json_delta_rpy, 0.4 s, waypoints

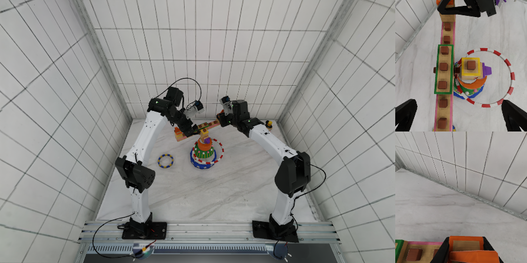R 517 -67 272, 76 42 -50, 47 -88 -3, 31. L 398 83 317, 30 -55 -78, -88 -47 -1, 92. Camera -129 61 893, 65 0 -76, 0 -100 0

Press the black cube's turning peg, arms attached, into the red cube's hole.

{"right": {"position": {"x": -4.2, "y": -2.6, "z": -0.5}, "rotation": {"roll": -0.1, "pitch": 0.0, "yaw": 0.1}, "grip": 0.00}, "left": {"position": {"x": 0.1, "y": 0.0, "z": 0.1}, "grip": 1.00}}
